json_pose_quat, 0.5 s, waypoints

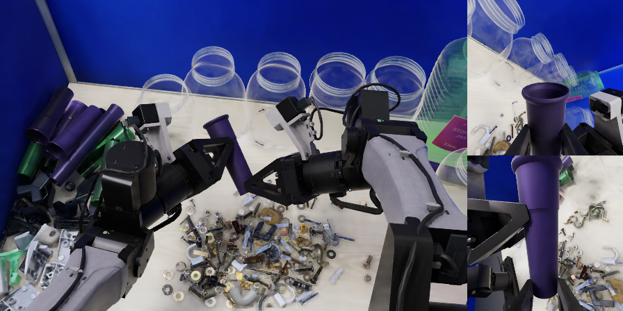R 280 0 158, 2 87 -50, 62 -40 -67, 26. L 318 62 182, 82 -53 -24, -10 -54 84, 31. Camera -86 -17 811, 53 8 -85, 14 -99 0
{"right": {"position": [0.280, 0.000, 0.158], "rotation": [0.468, -0.819, -0.281, -0.175], "gripper": 0.026}, "left": {"position": [0.318, 0.062, 0.182], "rotation": [0.446, 0.765, 0.182, 0.426], "gripper": 0.031}}

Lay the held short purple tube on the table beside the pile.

{"right": {"position": [0.274, 0.004, 0.160], "rotation": [0.475, -0.815, -0.286, -0.169], "gripper": 0.055}, "left": {"position": [0.325, 0.064, 0.190], "rotation": [0.437, 0.762, 0.179, 0.443], "gripper": 0.000}}
